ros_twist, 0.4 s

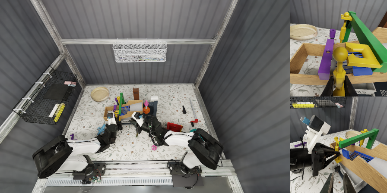R 252 35 184, 50 85 -17, 86 -50 0, 16. L 306 152 119, 96 -1 -28, 3 -99 13, 15. Camera -119 -55 894, 63 0 -78, -1 -100 -1

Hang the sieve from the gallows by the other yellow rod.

right_twist: {linear: {x: 0.000, y: 0.000, z: 0.000}, angular: {x: 0.00, y: 0.00, z: 0.00}}
right_gripper: {position: 0.015}
left_twist: {linear: {x: 0.000, y: 0.000, z: 0.001}, angular: {x: 0.00, y: 0.00, z: 0.00}}
left_gripper: {position: 0.000}
